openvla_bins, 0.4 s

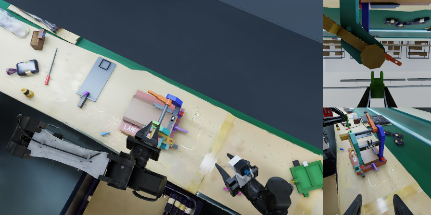R 195 169 833, -57 -57 59, 78 -60 17, 47. L -22 59 824, 38 -73 56, -92 -38 13, 21. Camera 1053, 0 -27 -96

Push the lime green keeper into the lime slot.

128 128 128 128 128 128 129 129 131 137 128 128 128 0
